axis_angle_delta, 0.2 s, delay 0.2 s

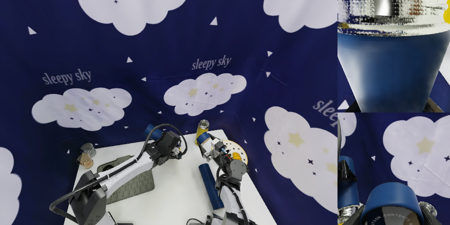R 325 -209 283, 82 55 16, 51 -83 24, 65. L 381 -2 204, 81 7 -59, -52 55 -65, 65. Camera -59 -38 865, 70 0 -72, 0 -100 0

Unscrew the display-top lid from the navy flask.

right gripper: 2.4
left position: -3.2 -1.6 -2.4; rotation: -0.88 0.44 -0.17 24.6; gripper: 2.4
